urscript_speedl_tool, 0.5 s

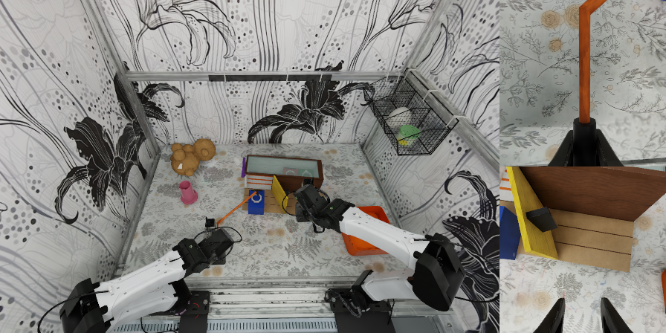R 208 773 431, -3 81 58, 100 0 5, 37. L -127 836 292, 7 90 42, 100 -8 1, 17. Camera 908, 0 77 64, 100 0 0

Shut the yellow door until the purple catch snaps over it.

speedl(in_tool([-0.017, -0.038, 0.044, 0.24, 0.58, -0.21]), a=5) # right
rq_move(147) # right
speedl(in_tool([0.000, 0.000, 0.000, 0.00, 0.00, 0.00]), a=5) # left
rq_move(255) # left
